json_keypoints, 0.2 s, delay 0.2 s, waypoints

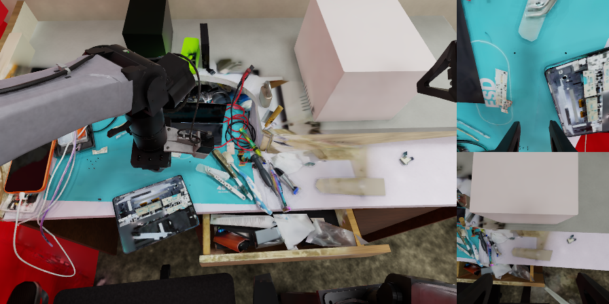R 277 -352 309, 48 1 -88, 0 -100 -1, 92. L 313 96 60, 0 6 -100, -100 3 0, 33. Camera 62 -5 553, 47 -9 -88, -10 -99 5
{"right": {"points": [218.6, -352.7, 414.5, 276.6, -296.1, 309.7, 276.5, -408.1, 309.0]}, "left": {"points": [312.5, 88.8, 179.6, 286.4, 97.1, 59.8, 339.8, 95.7, 59.9]}}

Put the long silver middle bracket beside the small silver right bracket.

{"right": {"points": [218.5, -352.7, 414.6, 276.6, -296.0, 309.9, 276.4, -408.0, 309.2]}, "left": {"points": [347.1, 86.5, 174.3, 319.6, 94.4, 54.7, 371.9, 82.6, 53.9]}}
